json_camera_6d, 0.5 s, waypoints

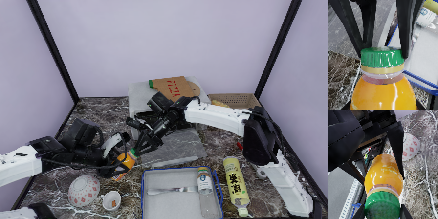R -95 149 628, -71 70 -8, -22 -12 97, 39. L -147 193 622, 69 38 62, 47 42 -78, 61. Camera 684, -2 -75 -66
{"right": {"position": [-0.095, 0.149, 0.628], "rotation": [-0.665, -0.708, -0.238, -0.223, -0.117, 0.968], "gripper": 0.039}, "left": {"position": [-0.147, 0.193, 0.622], "rotation": [0.556, -0.823, -0.115, 0.467, 0.425, -0.775], "gripper": 0.061}}

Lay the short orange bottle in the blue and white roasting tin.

{"right": {"position": [-0.098, 0.151, 0.626], "rotation": [-0.483, -0.396, 0.781, 0.517, 0.591, 0.619], "gripper": 0.035}, "left": {"position": [-0.147, 0.194, 0.621], "rotation": [0.558, -0.822, -0.112, 0.466, 0.422, -0.778], "gripper": 0.020}}
